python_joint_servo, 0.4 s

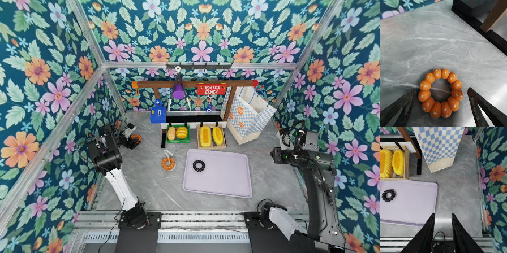R joints -13 55 69 -69 -9 -10, 232 -334 256, 56 1 -83, 0 -100 -1, 33. L joints 29 124 81 -17 42 50, 467 439 25, 59 -42 -69, -56 -83 2, 89. Camera -127 72 901, 63 -1 -78, 0 -100 1
right.servo_j([-0.234, 0.967, 1.206, -1.206, -0.153, -0.178])
right.gripper.move(0.033)
left.servo_j([0.501, 2.172, 1.406, -0.303, 0.733, 0.873])
left.gripper.move(0.089)

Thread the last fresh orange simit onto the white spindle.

right.gripper.move(0.032)
left.servo_j([0.476, 2.196, 1.414, -0.269, 0.691, 0.852])
left.gripper.move(0.090)
